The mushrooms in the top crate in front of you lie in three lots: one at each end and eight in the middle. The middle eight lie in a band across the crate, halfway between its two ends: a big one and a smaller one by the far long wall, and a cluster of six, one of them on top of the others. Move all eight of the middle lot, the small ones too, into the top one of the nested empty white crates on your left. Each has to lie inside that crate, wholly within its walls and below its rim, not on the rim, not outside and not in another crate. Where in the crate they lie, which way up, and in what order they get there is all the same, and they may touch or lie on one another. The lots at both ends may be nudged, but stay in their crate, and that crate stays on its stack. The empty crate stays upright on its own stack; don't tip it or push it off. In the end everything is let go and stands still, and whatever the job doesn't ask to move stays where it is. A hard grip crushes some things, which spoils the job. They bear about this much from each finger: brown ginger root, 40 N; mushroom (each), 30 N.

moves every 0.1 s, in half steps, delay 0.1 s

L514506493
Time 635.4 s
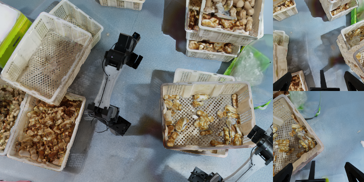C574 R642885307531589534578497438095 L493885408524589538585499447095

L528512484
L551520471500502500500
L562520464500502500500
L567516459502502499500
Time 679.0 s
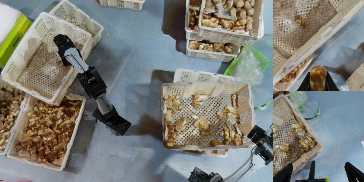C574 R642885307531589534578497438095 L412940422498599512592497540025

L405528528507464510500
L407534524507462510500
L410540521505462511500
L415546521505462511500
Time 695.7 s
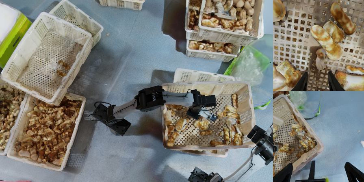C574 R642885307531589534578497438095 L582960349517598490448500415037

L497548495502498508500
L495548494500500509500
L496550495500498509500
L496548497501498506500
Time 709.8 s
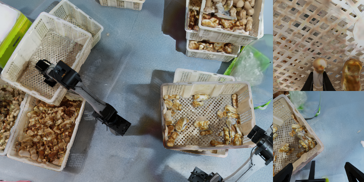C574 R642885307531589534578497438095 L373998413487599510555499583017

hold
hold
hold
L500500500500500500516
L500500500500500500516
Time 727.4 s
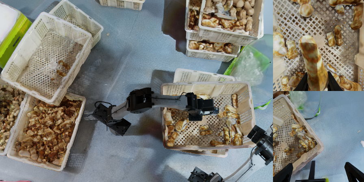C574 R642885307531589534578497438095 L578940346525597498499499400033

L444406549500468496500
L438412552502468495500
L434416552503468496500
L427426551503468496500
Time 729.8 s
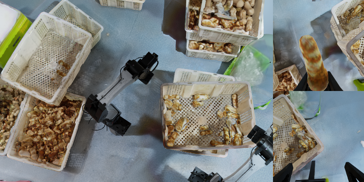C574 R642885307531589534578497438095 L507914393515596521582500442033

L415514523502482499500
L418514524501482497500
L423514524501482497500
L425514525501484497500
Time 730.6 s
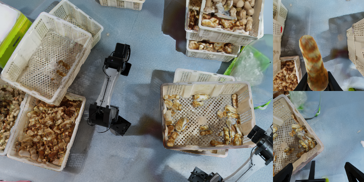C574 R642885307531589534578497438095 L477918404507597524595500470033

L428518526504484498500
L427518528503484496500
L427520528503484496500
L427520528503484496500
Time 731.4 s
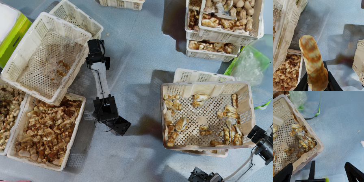C574 R642885307531589534578497438095 L452924411502597523600499496033

L423506539509480500500
L421504540511480499500
L421506540510480502500
L421506538510480502500
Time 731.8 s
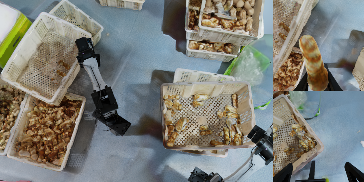C574 R642885307531589534578497438095 L436928416498597523599499512033

L421508538510480502500
L417510535510478502500
L417512535510476502500
L417514535508476503500
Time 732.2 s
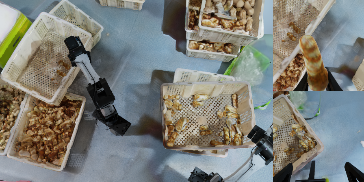C574 R642885307531589534578497438095 L423931420495597523597499524033

L417514535507474501500
L414516534508472503500
L413518531506470504500
L414522528506470504500
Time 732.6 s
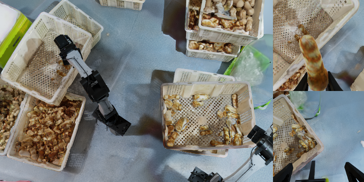C574 R642885307531589534578497438095 L412935424493597523594499535033

L413526526506470504500
L413530526504470505500
L414534523504470505500
L415538523504468505500
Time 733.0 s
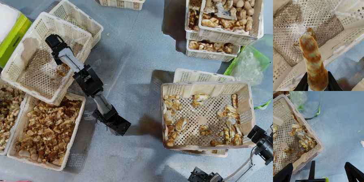C574 R642885307531589534578497438095 L397942428490597521587498549033

L419542521504468505500
L422548517504468505500
L425552518504468505500
L430558516503468505500
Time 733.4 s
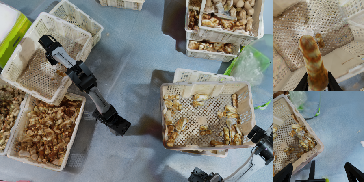C574 R642885307531589534578497438095 L386951431487597520579498562033

L434562514503468507500
L438566510503468507500
L440568509505468506500
L442570508505468506500
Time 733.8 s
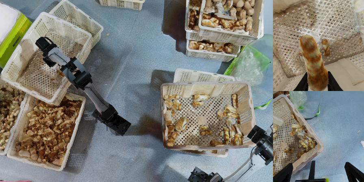C574 R642885307531589534578497438095 L380961432485597517571498571033

L444572509505470506500
L450574506503474507500
L454574506503478507500
L458576505503482507500
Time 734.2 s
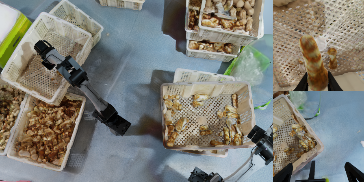C574 R642885307531589534578497438095 L373976432483597515561499579033

L460572504503484507500
L466550503504488509500
L472542502504492509500
L475534503503494507500
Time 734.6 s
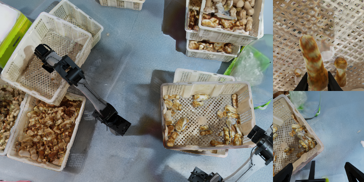C574 R642885307531589534578497438094 L370987432482597514557499582033

L479536501503496507500
L483540497502496504500
L487528495502496504500
L488522497502496504500
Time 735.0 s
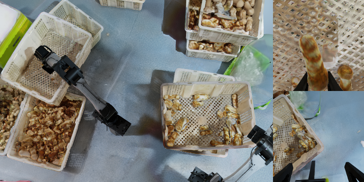C574 R642885307531589534578497438094 L369993433481597515556499583033

L487518500502496504500
L488520499
L490522498
L492520497
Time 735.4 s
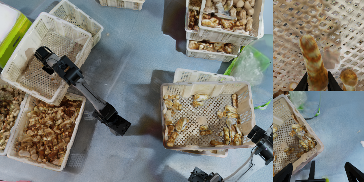C574 R642885307531589534578497438094 L368995433480597515556499583033

L492516497
L490512498
L490508498
L490506498
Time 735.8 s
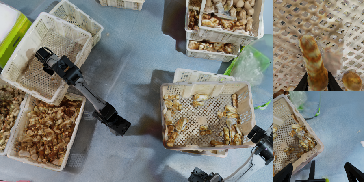C574 R642885307531589534578497438094 L368997433480597515556499583033

L492504497
L492504497
L492504497
L494504496
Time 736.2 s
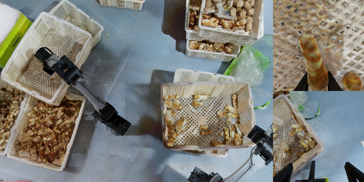C574 R642885307531589534578497438094 L368997433480597516556498583033

L496504495
L496502497
hold
hold
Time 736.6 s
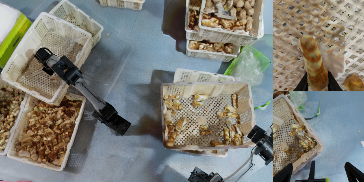C574 R642885307531589534578497438094 L367998433479597515555499584033

hold
L502500499500500500516
L502500499500500500516
L502500499500500500509
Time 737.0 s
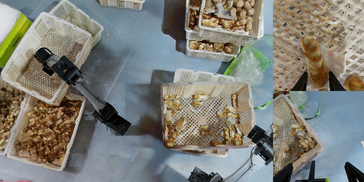C574 R642885307531589534578497438094 L367998433479596515555499584043

hold
L504502498
L504502498
L504488498
L505472497
L509446496
L515418495
L522390496501504502500
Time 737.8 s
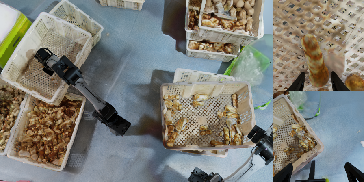C574 R642885307531589534578497438094 L368997431481597513555499584048

L525370501503506505500
L534372502504510505500
L547384500501512502500
L560400496500518500500
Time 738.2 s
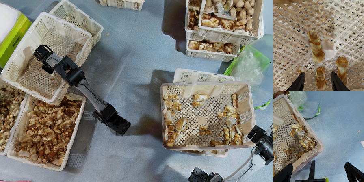C574 R642885307531589534578497438094 L371980430478596516556499583048

L567406492499522498500
L571408491499526498500
L572408492500528500500
L575410491502532499500
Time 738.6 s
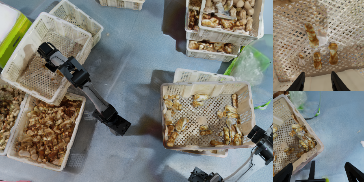C574 R642885307531589534578497438094 L380969428480597515562501578048

L582416490502534499500
L585422488502534499500
L588426489501534497500
L591430487503534496500
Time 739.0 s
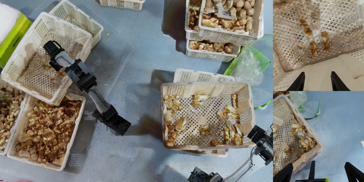C574 R642885307531589534578497438094 L391959426481597517572502569048

L593434487503534496500
L596440483503534496500
L598442482503534496500
L600446481503534496500
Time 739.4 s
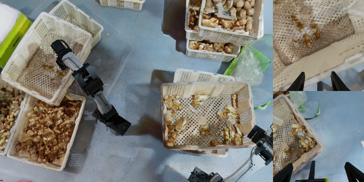C574 R642885307531589534578497438094 L404951424484597520581501559048

L599448479503534496500
L601452479502534495500
L600454477500534496500
L601458474500534496500
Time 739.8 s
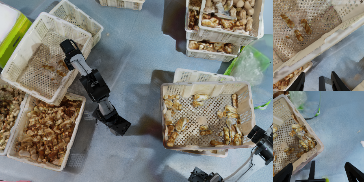C574 R642885307531589534578497438094 L417945421487597522589501546048

L602460471500534496500
L603462469500532496495
L603464469500532496495
L602466467500532496500
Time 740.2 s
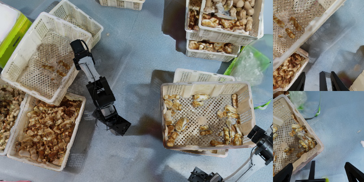C574 R642885307531589534578497438094 L431940419490597523595502532044

L599468466499530494500
L598468464499530494500
L597470462497530495500
L600472459497528495500
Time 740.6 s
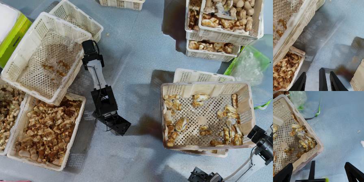C574 R642885307531589534578497438094 L444935416494597525598502519044

L597474458497526495500
L594476455497524495500
L589478453496524497495
L588478452496522497495
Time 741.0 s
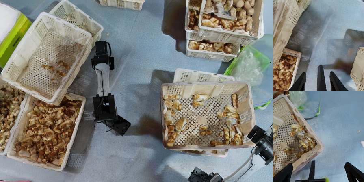C574 R642885307531589534578497438094 L461931412500597526600500501041

L585480451496522497500
L582480450496520497500
L578478450497520499500
L576478450497520499500
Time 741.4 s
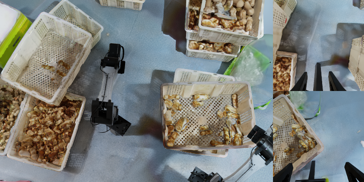C574 R642885307531589534578497438094 L476929406504597524599499486039

L575476453498520501500
L574472456500518500500
L575468458504518498500
L572468457504518498500
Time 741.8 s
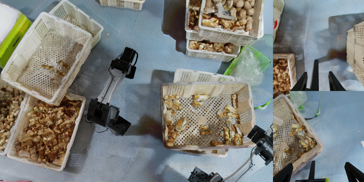C574 R642885307531589534578497438094 L490927400507598521596500472039

L572470455504518498500
L570472456502518499495
L569476454502516499495
L569482454500516500500
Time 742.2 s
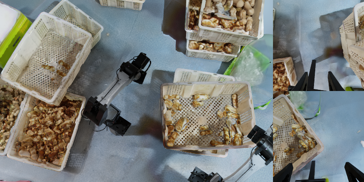C574 R642885307531589534578497438094 L503924393510597521591499459035

L568484452500518500500
L568484452500518500500
L568484452502518499500
L567486450502518499500
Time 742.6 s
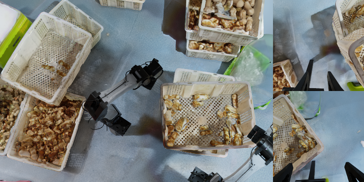C574 R642885307531589534578497438094 L516924384512598518585500447035

L567486450502518499500
L568488452502520499500
L568488452501520497500
L568490452501520497500
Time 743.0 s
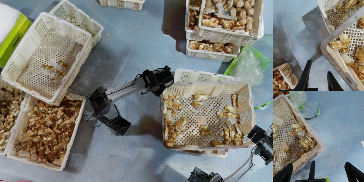C574 R642885307531589534578497438094 L527924376513598516577500436035

L572490450501520497500
L574490451503522496500
L574490451503522496500
L572492450503522496500
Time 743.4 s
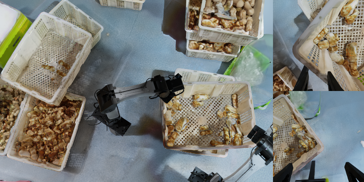C574 R642885307531589534578497438094 L539925367514598514568500427035

L573492449500522496500
L573496449500524496500
L573496449500524496500
L574498447501526497500
